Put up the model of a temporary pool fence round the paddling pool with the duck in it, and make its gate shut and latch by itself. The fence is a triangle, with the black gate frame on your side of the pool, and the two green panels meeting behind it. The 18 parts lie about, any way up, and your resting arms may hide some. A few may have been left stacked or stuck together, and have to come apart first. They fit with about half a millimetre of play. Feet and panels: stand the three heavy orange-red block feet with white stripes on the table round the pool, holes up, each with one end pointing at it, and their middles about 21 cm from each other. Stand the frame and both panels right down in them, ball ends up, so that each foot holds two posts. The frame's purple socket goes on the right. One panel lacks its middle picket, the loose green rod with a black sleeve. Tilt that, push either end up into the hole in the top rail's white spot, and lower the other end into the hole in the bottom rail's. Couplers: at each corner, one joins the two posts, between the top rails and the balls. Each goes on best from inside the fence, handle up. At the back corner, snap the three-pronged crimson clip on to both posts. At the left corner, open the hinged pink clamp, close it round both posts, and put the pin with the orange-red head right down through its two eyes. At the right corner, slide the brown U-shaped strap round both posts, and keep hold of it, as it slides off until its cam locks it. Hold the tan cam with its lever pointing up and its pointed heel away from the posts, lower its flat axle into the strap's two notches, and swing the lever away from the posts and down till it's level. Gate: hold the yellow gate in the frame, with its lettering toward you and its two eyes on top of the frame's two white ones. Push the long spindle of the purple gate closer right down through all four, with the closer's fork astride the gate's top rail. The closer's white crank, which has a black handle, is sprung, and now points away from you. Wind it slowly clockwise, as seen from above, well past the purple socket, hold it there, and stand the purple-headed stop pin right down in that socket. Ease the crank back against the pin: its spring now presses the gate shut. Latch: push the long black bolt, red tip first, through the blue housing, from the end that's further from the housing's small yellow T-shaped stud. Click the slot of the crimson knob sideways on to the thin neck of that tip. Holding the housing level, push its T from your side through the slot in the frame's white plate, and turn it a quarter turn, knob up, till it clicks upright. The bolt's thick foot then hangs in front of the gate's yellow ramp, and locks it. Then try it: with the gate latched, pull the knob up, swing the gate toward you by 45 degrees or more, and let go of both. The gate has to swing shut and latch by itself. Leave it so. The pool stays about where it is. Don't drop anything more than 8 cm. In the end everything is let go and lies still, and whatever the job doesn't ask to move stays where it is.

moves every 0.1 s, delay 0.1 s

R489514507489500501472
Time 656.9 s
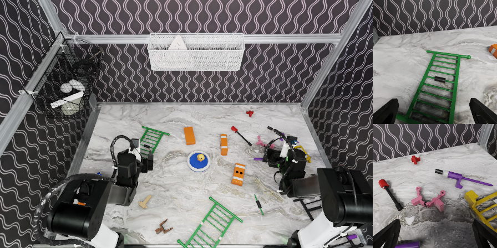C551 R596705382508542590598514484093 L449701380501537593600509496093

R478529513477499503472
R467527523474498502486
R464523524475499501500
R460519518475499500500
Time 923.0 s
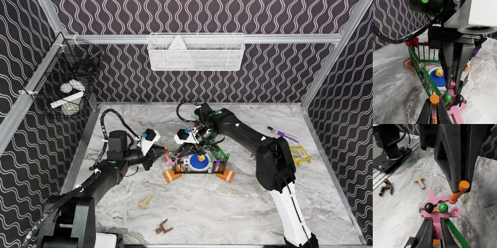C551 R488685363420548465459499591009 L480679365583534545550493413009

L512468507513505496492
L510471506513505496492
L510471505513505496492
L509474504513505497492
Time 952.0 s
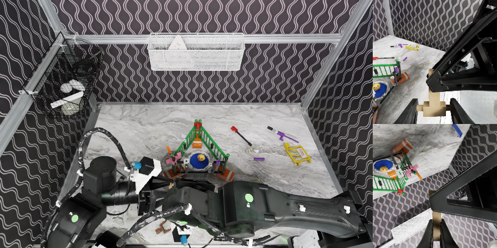C551 R491637315457559568414451488009 L490643311595526520525480405043

L501499500499500500516
L501499500500500500511
L500499500
R501501501
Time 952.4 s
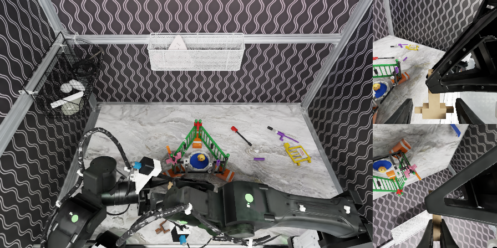C551 R490637315456558568415449488009 L490643311595526520525480405057

R501501500
hold
hold
R502501501
R501501501
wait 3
L490507476494509500500
L480514452489518501500
L473500475495508500500
L472482503504496498500
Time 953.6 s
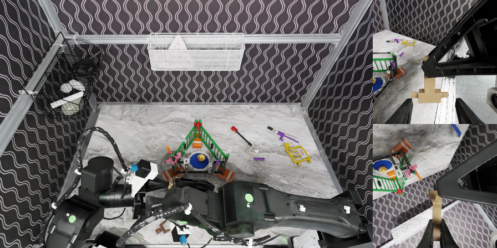C551 R490637315456558568414450488009 L485645306594529516523476406057

L484482510506496496500
L495493500504501497500
L502500489501506497500
L503500490500505498500
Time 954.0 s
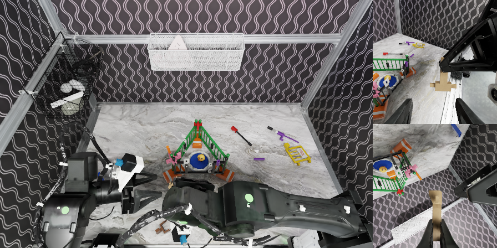C551 R490637315456558568414450488009 L480640312593528525531480407057

L502500491500504498500
L502499493500504498500
L502499494500503498500
L501500496
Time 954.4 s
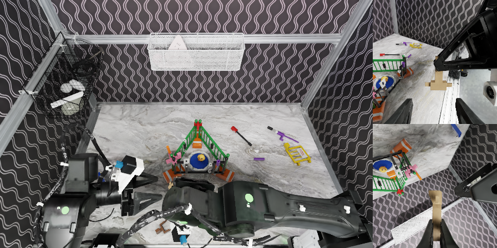C551 R490637315456558568414450488009 L481640310594526522527480406057

hold
hold
hold
hold
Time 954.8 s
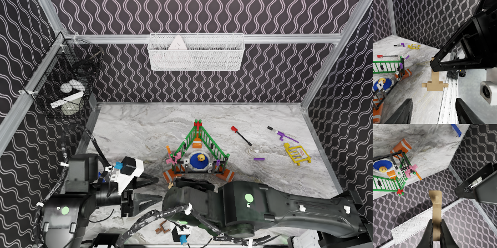C551 R490637315456558568414450488009 L481640309594525521526480406057

hold
hold
hold
hold
hold
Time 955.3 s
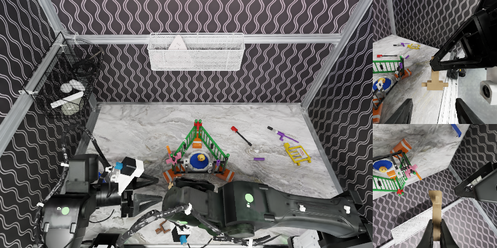C551 R490637315456558568414450488009 L481640309594525521526480406057

hold
R522492500500500492491 L491514505495494509482
R545483500499500485491 L481528510489489517482
R545462501500500493491 L482550511479490528491
R537450502501500503491 L487566509471495534500
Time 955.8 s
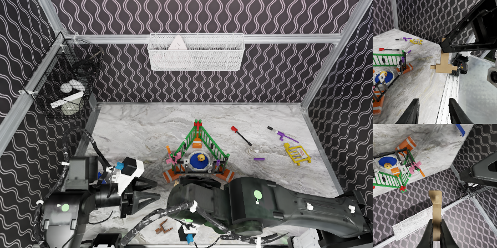C551 R496632315459560568412453488009 L479644311591533524533476409040

R523466502500500504491 L491577501469498540500
R515483501 L489582499470495545500
R508499501 L482583500477490550500
R504504500500500497491 L477580505485488553500
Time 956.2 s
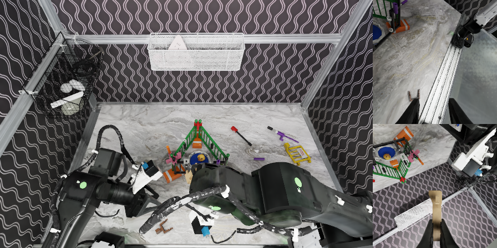C551 R502621315456558569415449488009 L479666308573569503539462416040

R502503500 L474572512497486554500
R501502500 L474566517507486554500
R501502500 L490556511514494542500
L506549505516502531500
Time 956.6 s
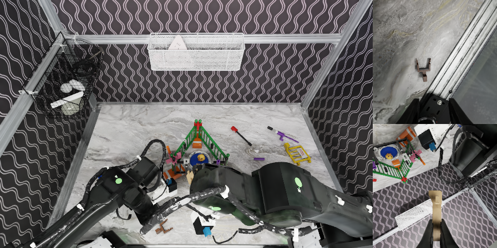C551 R503621315457558569414450488009 L475690305528596494554479418040

L498545500511502522500
L485545498506498519500
L482530503504494513500
L489515507505496508500
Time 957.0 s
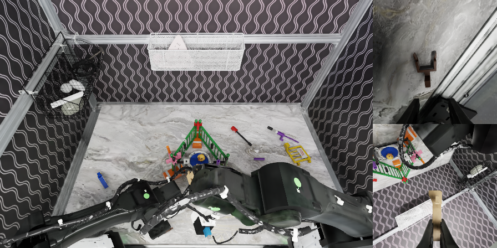C551 R503622315457559569414451488009 L472707300502600497552496414040

L498503510506497503500
L498501509505498503500
L496501506504498504500
L495501506503499504500
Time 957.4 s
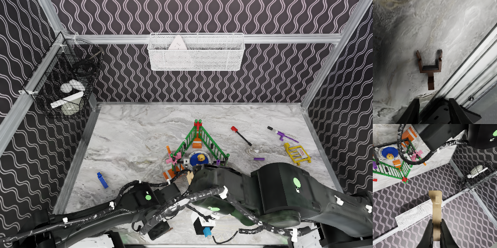C551 R503622315457559569414451488009 L473707301503600499553498415040

L496501505503499503500
L497500503502499502500
L498500502
hold
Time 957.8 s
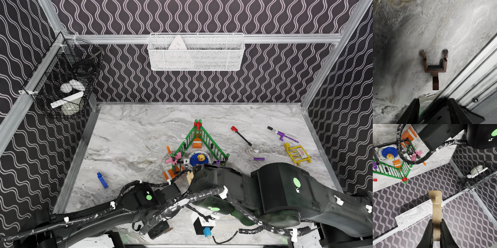C551 R503622315457559569414451488009 L472708303500600502554502416040

hold
hold
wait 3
L506510501501500498490
L512520503503499495490
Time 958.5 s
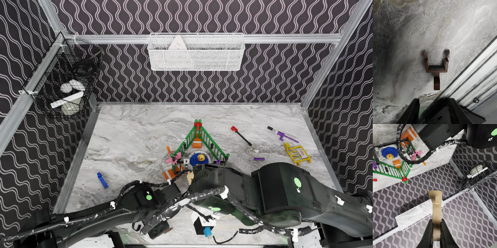C551 R503622315457559569414451488009 L472708303500600502554502416035

L511526502502499495494
L510524503502499496500
L505519501501500498500
L500518498499500501500
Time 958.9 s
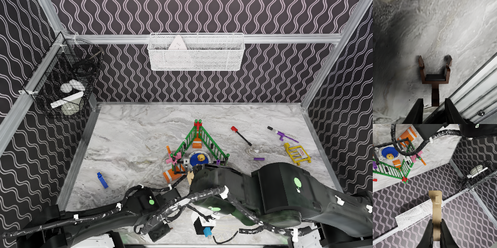C551 R503622315457559569414451488009 L473715302500600503554502416030

L499512498
L500507499
L503502500
L502501500
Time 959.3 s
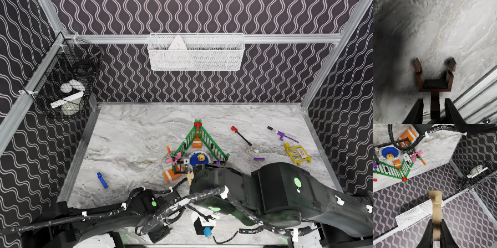C551 R503622315457559569414451488009 L472719302498600502554502416030

hold
hold
L501501500500500499470
L501500500500500499470
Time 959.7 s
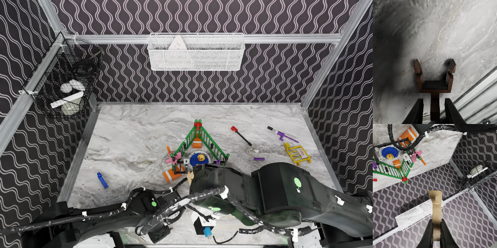C551 R503622315457559569414451488009 L472719302499600502554502416020

L501500500500500499489
L501500500500500499491
L501500500500500499491
L501500500500500499491
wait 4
R513499500 L490492495498500504491
R525499499 L480484489495501509491
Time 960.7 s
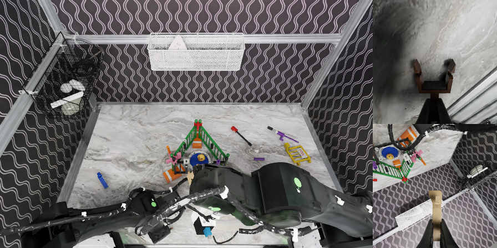C551 R503622315457559569414451488009 L472719302499600502554502416009

R536498499 L491473495498510505491
R539496499 L506464503501520499491
R525498499 L524466511503536496491
R510501500 L533472513502548496491
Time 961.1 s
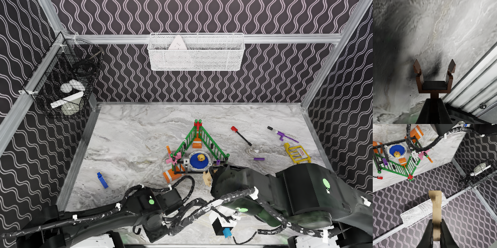C551 R514621314456558569414450488009 L472712302499600502546502411009

R499504501 L535484512501557500491
R496506501500500497491 L535491512501560502491
R496504501 L542496513503559500491
R496504501 L550497517505557497491
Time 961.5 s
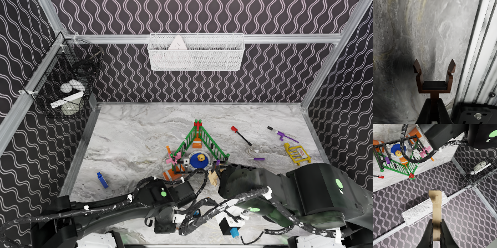C551 R517621314456558569415450488009 L482708305501600502498502400009

R496503501 L545507515504546497491
R498502500 L536516511503536498491
L516520504501523502491
L503519499499513504491
